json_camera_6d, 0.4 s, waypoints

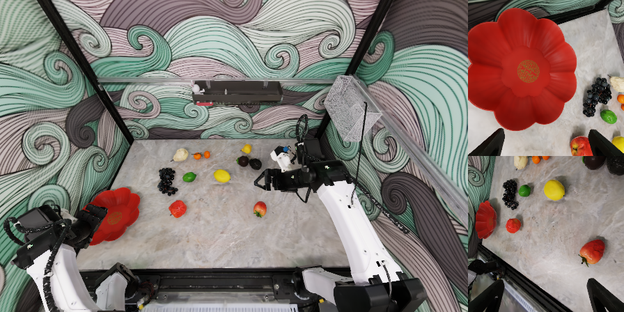R 113 97 626, -60 24 76, 80 16 58, 88. L -482 230 635, -17 5 98, 45 -89 12, 86. Camera 799, 0 -65 -76
{"right": {"position": [0.113, 0.097, 0.626], "rotation": [-0.013, -0.957, 0.289, 0.800, 0.163, 0.578], "gripper": 0.088}, "left": {"position": [-0.482, 0.230, 0.635], "rotation": [-0.877, -0.462, -0.129, 0.448, -0.886, 0.122], "gripper": 0.086}}

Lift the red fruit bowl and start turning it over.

{"right": {"position": [0.113, 0.100, 0.624], "rotation": [-0.007, -0.957, 0.289, 0.787, 0.173, 0.593], "gripper": 0.088}, "left": {"position": [-0.535, 0.328, 0.637], "rotation": [-0.945, -0.192, -0.266, 0.192, -0.981, 0.025], "gripper": 0.087}}
